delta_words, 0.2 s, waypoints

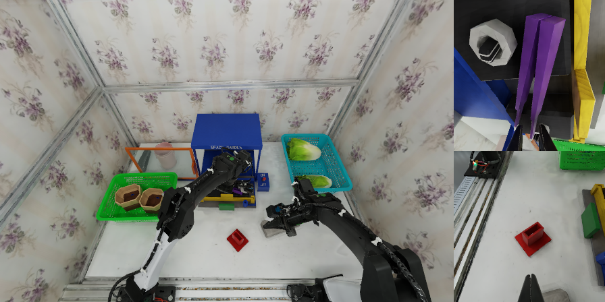R 126 718 259, -81 58 -8, -9 1 100, 0. L -34 772 468, -20 94 28, -30 21 -93, 17. Camera 860, -2 75 66, 100 3 0

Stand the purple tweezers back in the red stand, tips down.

R right 0 tipaway 0 L right 1 up 4 tipaway 0 open 20
